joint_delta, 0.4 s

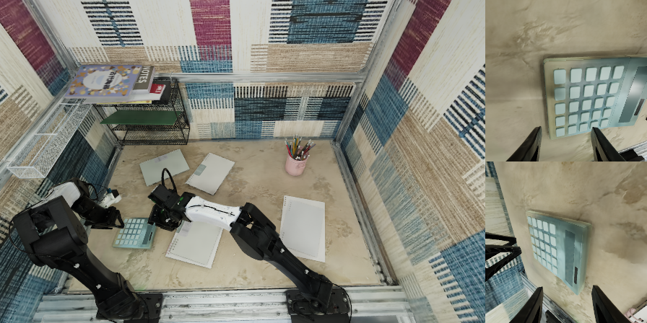R joints 61 141 120 -31 -15 70, 259 262 75, 5 65 -76, -5 -76 -65, 51. L joints 32 105 70 -65 13 36, 261 422 58, -3 -28 -96, -5 -96 28, 50. Camera -116 -61 905, 63 -1 -78, -2 -100 0

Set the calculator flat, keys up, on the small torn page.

R505512494530495504499
